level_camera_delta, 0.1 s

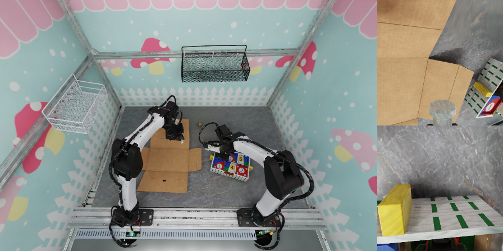R 175 836 403, -11 98 17, 29 -13 95, 26. L -46 746 459, 43 90 -2, 89 -43 14, 13. Camera 881, -1 80 59, 100 1 0

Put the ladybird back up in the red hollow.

R500505498492498511495 L500500500500500500493
